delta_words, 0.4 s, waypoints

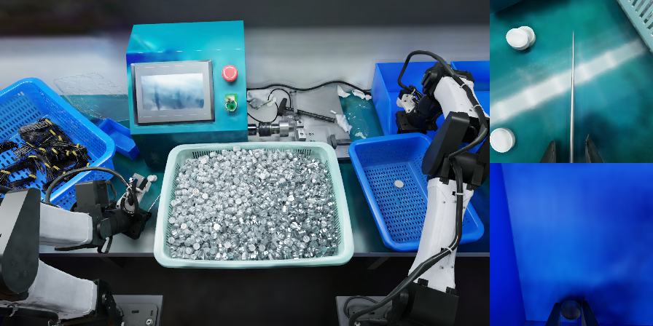R 460 761 583, -4 99 11, 100 4 4, 15. L -286 765 341, 25 81 53, 90 0 -43, 23. Camera 779, -2 84 55, 100 2 0

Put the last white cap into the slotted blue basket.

R left 1 up 25 away 5 tipaway 2 tipright 1 close 2 L down 4 near 3 tipnear 1 open 1
